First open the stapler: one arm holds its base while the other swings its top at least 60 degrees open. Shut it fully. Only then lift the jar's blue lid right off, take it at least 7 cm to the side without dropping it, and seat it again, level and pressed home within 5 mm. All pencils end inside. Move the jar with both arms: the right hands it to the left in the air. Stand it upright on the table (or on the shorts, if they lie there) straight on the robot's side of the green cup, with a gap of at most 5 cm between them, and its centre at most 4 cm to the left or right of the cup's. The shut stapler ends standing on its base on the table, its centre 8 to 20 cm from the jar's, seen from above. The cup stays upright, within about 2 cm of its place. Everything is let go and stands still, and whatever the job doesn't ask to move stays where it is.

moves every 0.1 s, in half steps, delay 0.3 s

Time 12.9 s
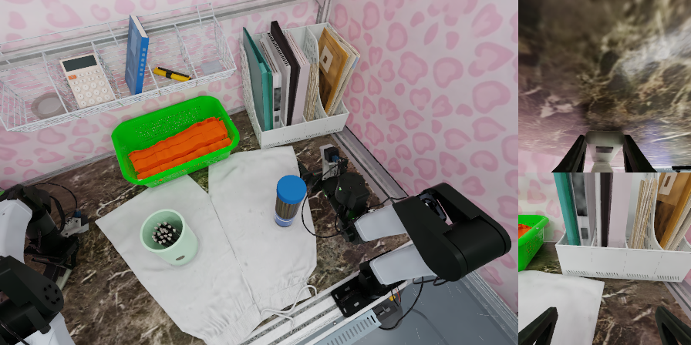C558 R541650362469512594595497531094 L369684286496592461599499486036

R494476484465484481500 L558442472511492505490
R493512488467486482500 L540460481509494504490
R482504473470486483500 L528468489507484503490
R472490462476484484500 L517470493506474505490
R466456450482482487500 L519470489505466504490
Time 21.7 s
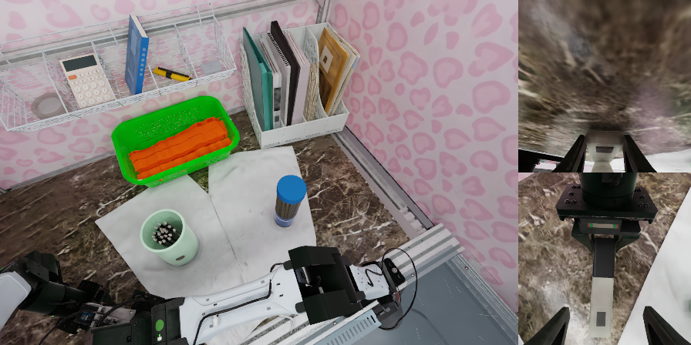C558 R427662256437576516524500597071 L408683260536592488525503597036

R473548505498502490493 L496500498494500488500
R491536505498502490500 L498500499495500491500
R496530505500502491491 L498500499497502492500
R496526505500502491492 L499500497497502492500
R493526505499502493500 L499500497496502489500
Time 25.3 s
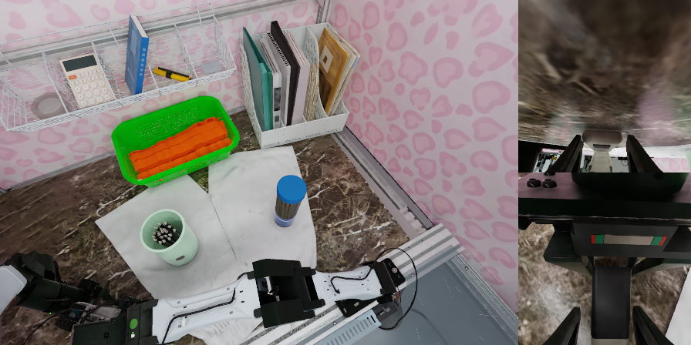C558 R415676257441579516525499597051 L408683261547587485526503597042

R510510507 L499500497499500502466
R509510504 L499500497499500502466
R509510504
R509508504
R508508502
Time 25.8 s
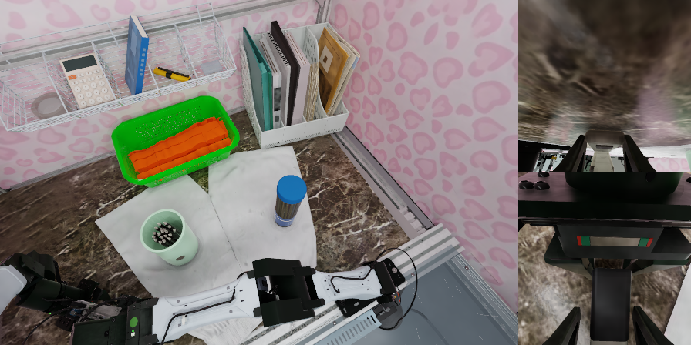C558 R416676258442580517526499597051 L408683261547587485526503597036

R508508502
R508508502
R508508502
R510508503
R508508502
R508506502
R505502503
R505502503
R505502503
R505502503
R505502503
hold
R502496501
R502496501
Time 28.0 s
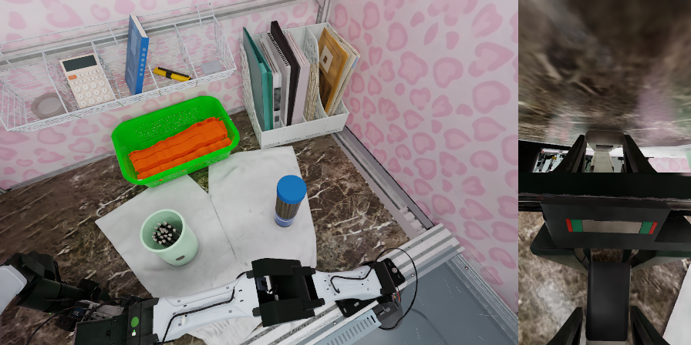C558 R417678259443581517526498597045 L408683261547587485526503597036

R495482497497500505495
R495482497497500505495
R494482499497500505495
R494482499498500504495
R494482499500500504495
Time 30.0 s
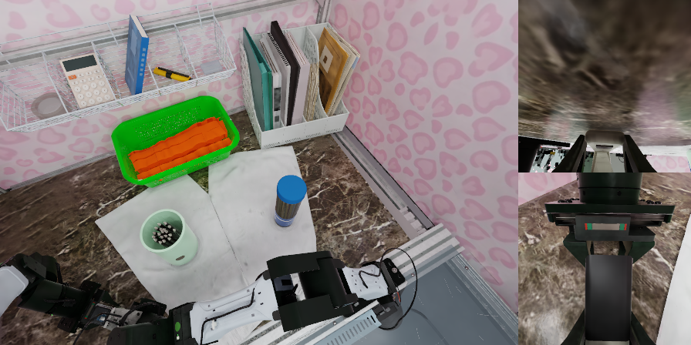C558 R421670257418554520525502597031 L410683260549586484524504597036

R542446491521504552500 L486502506505504507490
R529458494518504537500 L487502505505504507490
R530462492517504535500 L486502506505504507490
R528468493516504532500 L487502505505504507490
R528468491515504534500 L486502506505504507490
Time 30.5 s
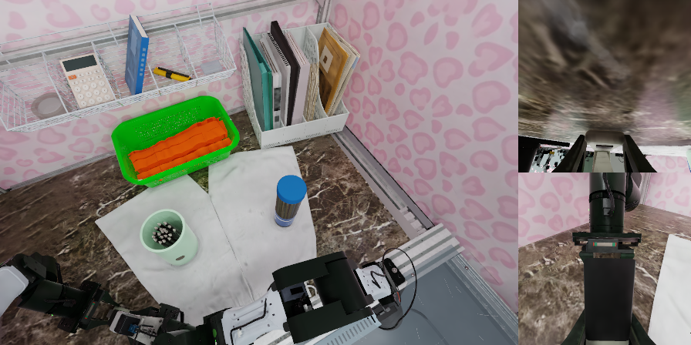C558 R428663255406524524525501597031 L410683260549586484523505597036

R520472494513504528500 L486500506505506507490
R519476493512504526500 L486500506505506507490
R519478493513504524500 L486502506505506507490
R521478493512502526500 L486502506505506507490
R524478492512502526500 L486502506505506507490
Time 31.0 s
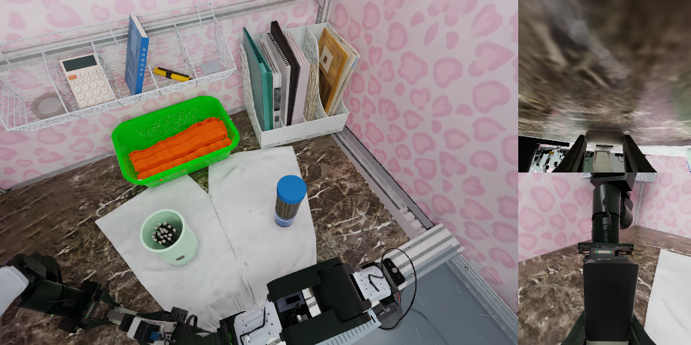C558 R432661255404509525526501597031 L410683260549586484523505597036

R526480492512502526500 L486502506505506507490
R521482493512502521500 L487502505505506507490
R517482493510504516500 L487502505505504507490
R512484494509504509500 L487500505505504507490
R511484496508504506500 L487500505505504507490
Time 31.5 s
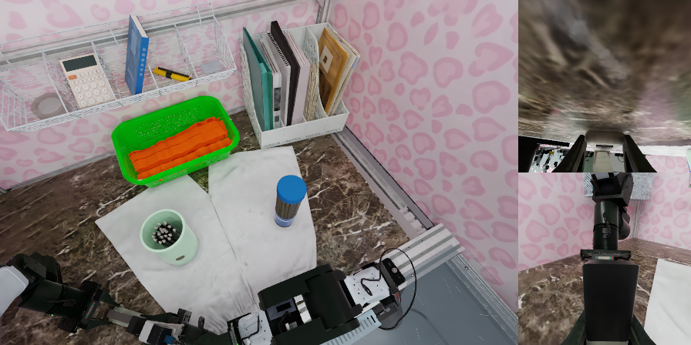C558 R434660254403496525525501597031 L410683260549586484523505597036

R509484495508502506500 L487502505504504506490
R509484495506502505500 L487500505504504506490
R509484495506502505500 L487500505504504506490
R509484495506502505500 L487502505504504506490
R509484495506502505500 L486500506504504506490
R509484495506502505500 L486500506504504506490
R508486497506502505500 L487500505504504506490
R505486498506502505500 L487500505504504506490
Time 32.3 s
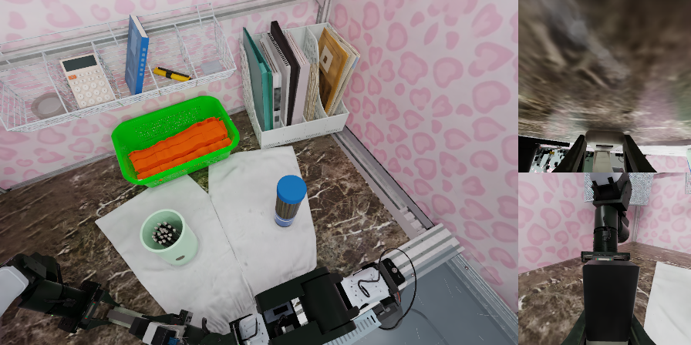C558 R435660254404495526526500597031 L410683260549586484523504597036

R504486497505502504500 L486500506504504506490
R501486498505502504500 L487502505504504506490
R501486498505500504500 L486502506504504506490
R501488498 L487502505504504506490
R501486498 L487502505504504506490
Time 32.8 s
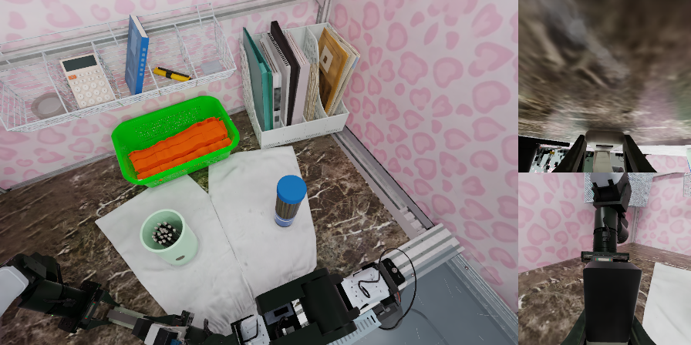C558 R436660253404494526527499596031 L410683260549586484523504597036

R501488498 L487502505504504506490
R501488498 L486500506504504506490
R501486498 L487502505504504506490
R501488498 L487502505504504506490
R501488498 L487502505504504506490
R489494499501500498500 L492500503503502504490
R479500501498500490500 L500500500500500500490
R467504504494500475500
R456508508490500462500
R449514513486500451500
R448518515484500446500
R449522518482498445500 L502500501496492500490
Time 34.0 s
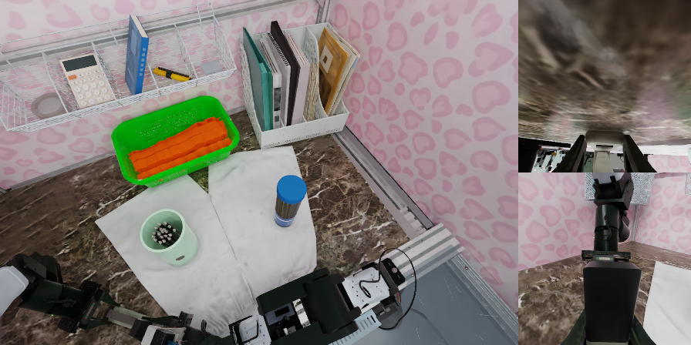C558 R434660253404501527527498596031 L410683260549586485526503597036

R456526519481498442500 L504498500496490500490
R461530517481498442500 L507498499495490497490
R468532516481498442500 L509498500495490497490
R473534514480498444500 L510498498495490497490
R474538512481498447500 L510498498495490497490
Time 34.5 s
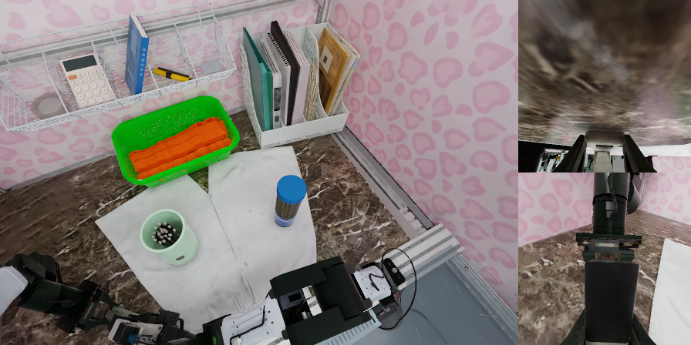C558 R425665255409533527528497596031 L409683260547587485528502596036

R477542511481498447500 L510498498495490497490
R480546510481500447500 L512498499493490497490
R485550508481500447500 L512498499494492495490
R489552508481500447500 L513498500494492495490
R508560506486500455500 L514498498494492495490
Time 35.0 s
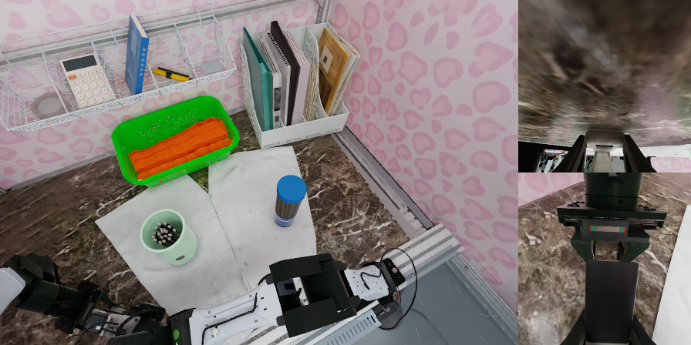C558 R420671256426564522526497596032 L408683260547587486527502596036

R524566505490500464500 L516498499494492495490
R537572507494500471500 L516498499494492495490
R547584509496502467500 L516498499494492495490
R547586509496502467500 L516498499495494493490
R547584509498502468500 L516498499495494493490
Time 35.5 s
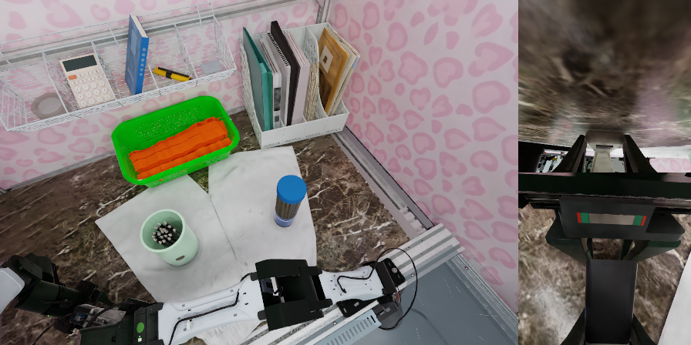C558 R418676257440578518526498597031 L407683260547587486526502597036

R547582509498502468500 L516498499495494493490
R540570510498502472500 L516498499496494494490
R533560509499502475500 L516498499495494493490
R529552509497502479500 L516498499495494493490
R527546509496502480500 L516498499495494493490
R523542509498502481500 L516500499495494493490
R523540509497504483500 L516498499496494494490
R516536508498504486500 L516498499495494493490
R512532508496504489500 L516500499495494493490
R507528508497504492500 L516498499495494493490
R505528507496504494500 L516498499495494493490
R505528507496504494500 L516498499496494494490
R505528507496504494500 L516498499496494494490
R507528508496504494500 L516498499495494493490
R507528508496504494500 L516500499495494493490
R505528507496504494500 L516500499495494493490
R507526508497504492500 L516498499496494494490
R507526508497504492500 L516498499495494493490
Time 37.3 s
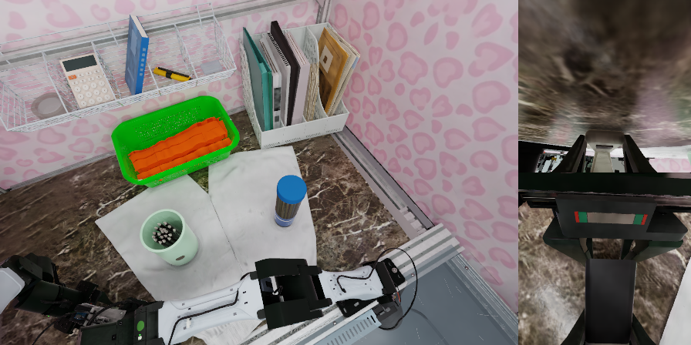C558 R417676257440578517525499597031 L407683260547587486526502597036

R507526508497504492500 L516500499495494493490
R507526508497502492500 L516500499495494493490
R507526508497502492500 L516498499495494493490
R508526506497504492500 L516498499495494493490
R506526505497502492500 L516498499495494493490
R508526506497502492500 L516498499496494494490
R507526508497504492500 L516498499495494493490
R516548503499500488500 L516500499495494493490
R526568501502498483500 L516498499496494494490
R539590501501498474500 L516498499495494493490
R554604504503498466500 L516498499496494494490
R556602503502498463500 L516498499496494494490
R558596504502498463500 L516500499495494493490
R556588503501498465500 L516500499495494493490
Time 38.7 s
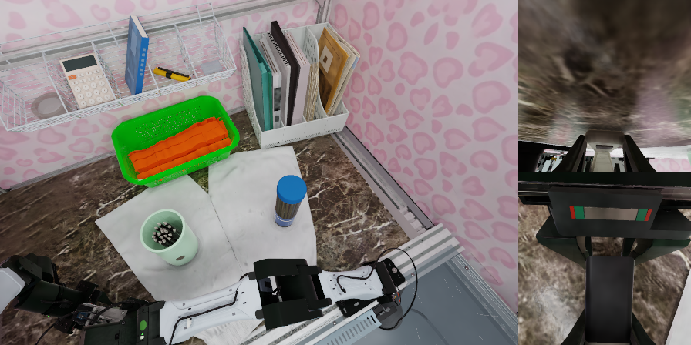C558 R417678257439577517525499597031 L407683260547587486526502597036

R539556501501498476500 L516498499496494494490
R523530498500500487500 L516498499496494494490
R516522499500500491500 L516500499496494494490
R507514499499500497500 L516498499495494493490
R507514499 L516498499496494494490
R507514499 L516498499496494494490
R510510498 L516500499495494493490
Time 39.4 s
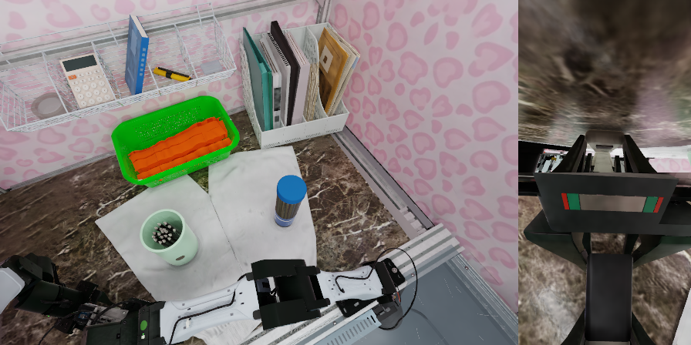C558 R416680257438577517525499597031 L408683260547587486525502597036

R510510498 L516500499495494493490
R510510498 L516498499496494494490
R510510498 L516498499496494494490
R510510498 L516500499495494493490
R510508498 L516498499495494493490
R510508498 L516498499496494494490
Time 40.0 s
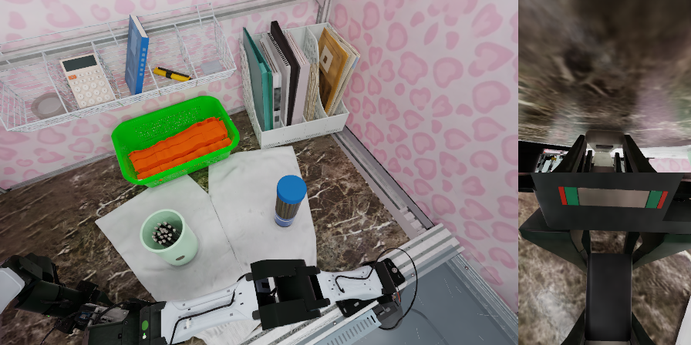C558 R416680257438576517525499597031 L408683260547587486525502597036

R510508498 L516498499495494493490
R510508498 L516498499495494493490
R510508498 L516498499495494493490
R510508498 L516498499496494494490
R505504498499500497490 L509500500497496496490
R501500498500500500490 L500500500500500500490
R500500500500500500540 L500500500500500500540
R501500498500500500540 L500500500500500500540
R498496499500500500529 L501500503500500500533
R492488498498500504506 L501502512
R490486497 L500504513505496498500
R489484499497502505500 L500504513505496498500
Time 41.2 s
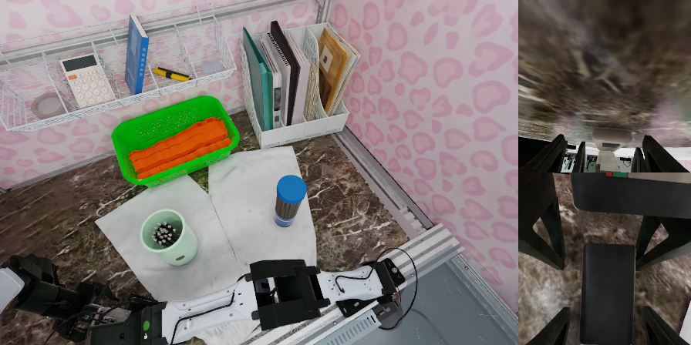C558 R418682257440578517525498597072 L407683258546587483527505596074

R489484499499502506500 L500504513505496498500
R489484499499502506500 L502502514505498498500
R504462495499502506500 L497476516505498498500
R520438492499502506500 L492450516505496498500
R548392497498502508500 L495400524505496498500
R572350503498502508500 L510354525505496494500
R585320527498504514500 L542334527520506494500
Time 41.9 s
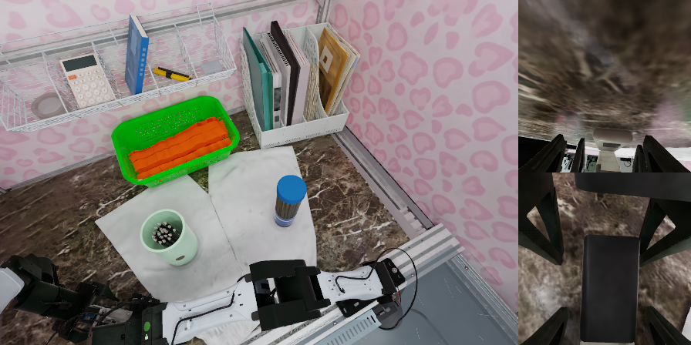C558 R420683257441579517524497597074 L406682259544588483527505596074

R587310546496506518500 L573332524536516495500
R594332567496504513500 L600346523551528496500
R599360576497502505500 L607360531561534494500
R607388591497498496500 L609372541567538494505
R615404593498492490500 L611380547570540494505
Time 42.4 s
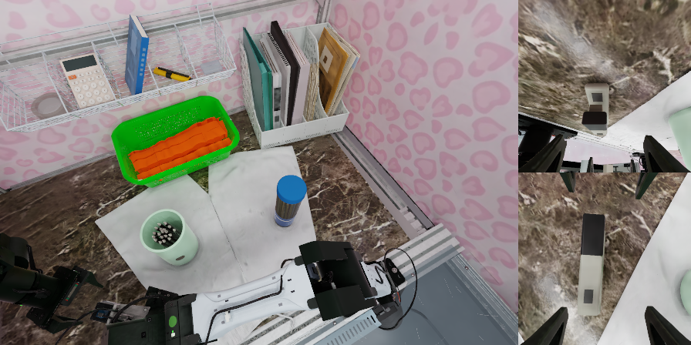C558 R439657259439578516522498597074 L407660265535593492535495593074

R623420595498486486507 L617390552574542493500
R628430595496482485507 L617394556578542495500
R631444596495480482506 L624406560580544496500
R632454595495478482500 L627412563580544496500
R634458591495476482500 L630424567581544497505
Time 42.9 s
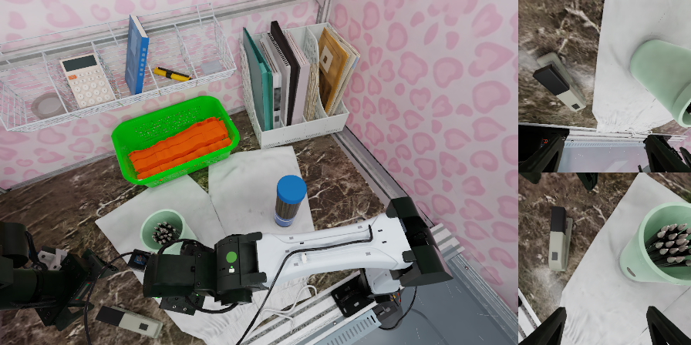C558 R462640280444582514520497598081 L425641272529594520560466573078

R635460585495474482500 L630428571581542497505
R635460583495472482506 L632436572584542496505
R635458580494470484506 L630436576586540497500
R633450579495470487506 L626444580587538500500
R631444578496468489500 L624444584591538499500
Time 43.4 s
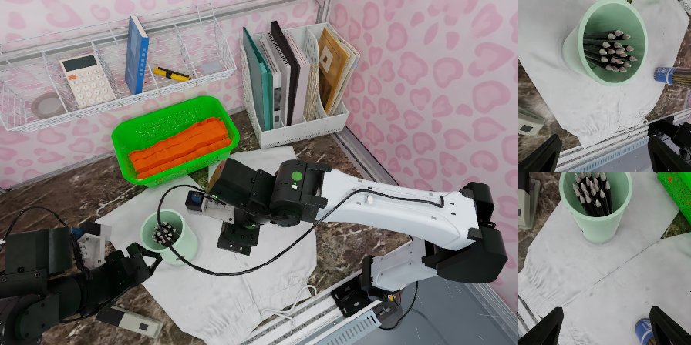C558 R488634304455589508514498599086 L449634280535582545580448532084

R617448561496468489500 L621450589593540500500
R599458548495468491500 L619450588596542499500
R567482523493472492500 L618454592600544499505
R545494508492476494500 L618462592600548499505
R523494493495482497500 L613468588602550500500
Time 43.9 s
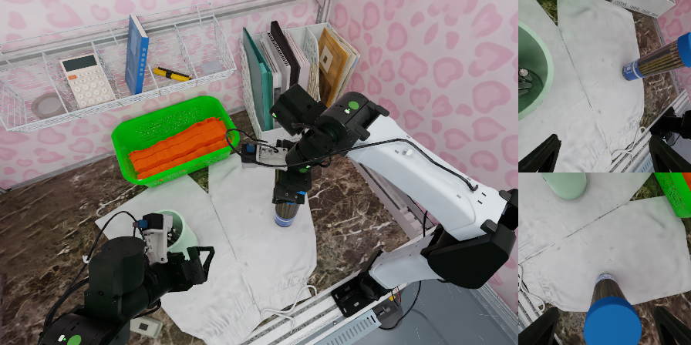C558 R514626325463593504505498600091 L472640290545563563585449489085

R506486492496488503500 L612462585606552500500
R499482493499494506500 L612460581609554499500
R497480496499498506500 L617456572610560497500
R496480498499500506500 L608446556602556496505
R496480498499502506500 L602432547596552495505
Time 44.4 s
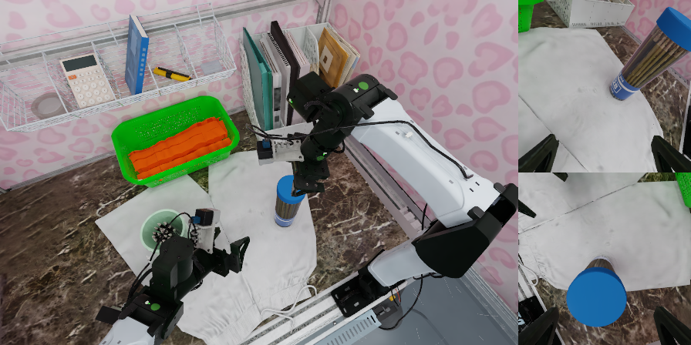C558 R519627326468595497495501600091 L489656306557542571582468453089

R496480498499502506500 L587408535580542490500
R496480500499502506500 L575408525562532487500
R496480500499502506500 L553420505544526488500
R496480500499502506500 L540432495533522491500
R496480500499502506500 L531442491526520492500
